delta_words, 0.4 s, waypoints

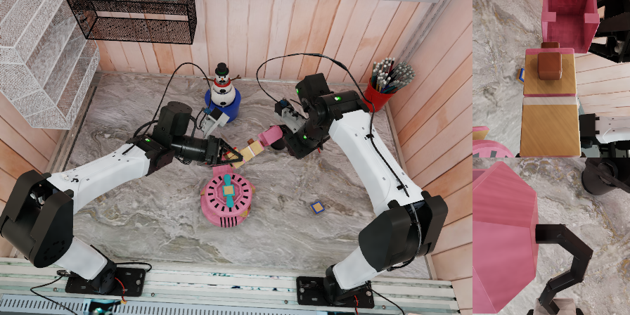R 169 659 410, -14 97 22, 81 -1 58, 23. L 12 647 373, 94 34 -4, 30 -88 -36, 31. Camera 853, 2 86 50, 100 -2 0

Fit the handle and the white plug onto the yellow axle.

R down 12 tipnear 2 tipright 1 close 12 L near 1 cw 1 close 13
